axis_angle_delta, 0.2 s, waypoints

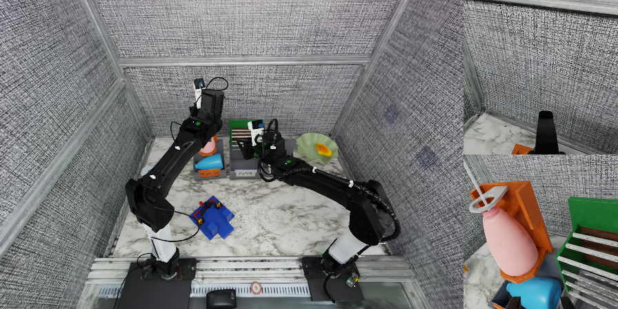R 408 20 296, 77 59 -22, 54 -80 -26, 26. L 487 184 422, 91 35 -22, 36 -93 1, 13. Camera -156 56 856, 66 1 -75, -1 -100 -2

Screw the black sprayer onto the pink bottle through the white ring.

right position: 0.0 0.0 0.0; rotation: -0.20 0.31 0.93 0.1; gripper: 2.6
left position: -0.2 -0.1 -1.8; rotation: -0.35 -0.28 0.89 8.5; gripper: 0.0
